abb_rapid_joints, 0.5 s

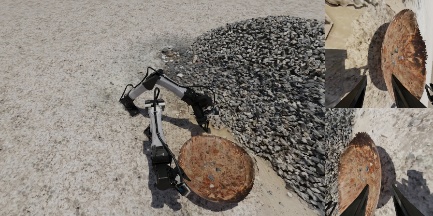R joints -118 95 69 -45 -42 -16, -67 -549 154, 47 -54 -69, -86 -10 -51, 45. L joints -57 132 110 -29 24 -38, 267 -349 108, -2 -70 -71, -45 -63 63, 49. Camera -350 -758 1087, 38 54 -75, 82 -57 0
T_ROB_R: MoveAbsJ [-117.7,94.9,69.4,-44.6,-41.8,-16.3], vmax, fine, tool0;
T_ROB_R: g_MoveTo 45.2;
T_ROB_L: MoveAbsJ [-56.6,131.9,109.7,-29.3,23.9,-37.9], vmax, fine, tool0;
T_ROB_L: g_MoveTo 48.6;

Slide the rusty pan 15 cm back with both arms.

T_ROB_R: MoveAbsJ [-115.6,97.6,69.5,-40.3,-41.4,-13.7], vmax, fine, tool0;
T_ROB_R: g_MoveTo 45.6;
T_ROB_L: MoveAbsJ [-57.8,135.5,113.5,-29.0,23.1,-38.9], vmax, fine, tool0;
T_ROB_L: g_MoveTo 47.9;
